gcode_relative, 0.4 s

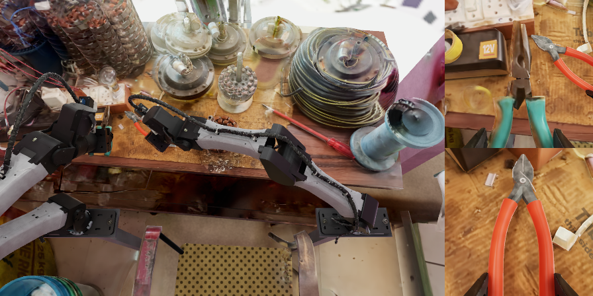R 283 201 40, 41 55 -73, 81 -58 1, 54. L 226 336 133, 56 0 -83, 0 -100 0, 57. Camera -149 -19 909, 40 0 -92, 0 -100 -1

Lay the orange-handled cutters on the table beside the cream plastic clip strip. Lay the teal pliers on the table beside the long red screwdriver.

T1 G91 G1 X0.7 Y0.0 Z-3.3 A-0.1 B-0.1 C0.2 S12.9
T2 G91 G1 X0.0 Y0.0 Z0.0 A0.0 B0.0 C0.0 S16.9
